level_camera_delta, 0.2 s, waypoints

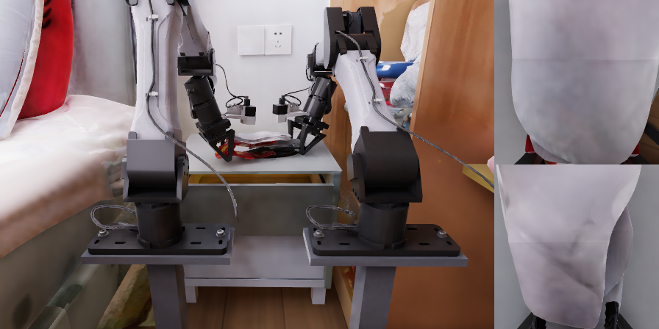R 134 271 863, -40 90 -15, -35 0 94, 55. L -63 260 786, 30 95 10, 36 -2 -93, 55. Camera 285, -1 35 94, 100 2 0

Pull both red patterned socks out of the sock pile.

R502502502500500497490 L502498503502500498459
